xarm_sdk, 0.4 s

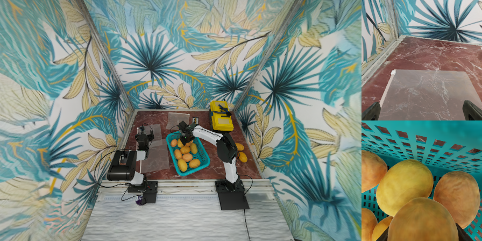R 323 -3 75, 15 10 -98, 54 -84 0, 61. L 385 347 119, 92 25 -30, 26 -96 -1, 93. Camera -107 58 905, 62 -2 -78, -1 -100 2
right.set_servo_cartesian([323.2, -3.4, 74.9, -179.8, -10.1, 32.9])
right.set_gripper_position(556)
left.set_servo_cartesian([385.1, 347.3, 118.8, -178.8, -72.3, 14.0])
left.set_gripper_position(850)

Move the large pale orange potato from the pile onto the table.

right.set_servo_cartesian([313.7, -42.3, 165.9, -180.4, -12.5, 42.5])
right.set_gripper_position(182)
left.set_servo_cartesian([385.1, 347.4, 118.8, -178.7, -72.3, 14.0])
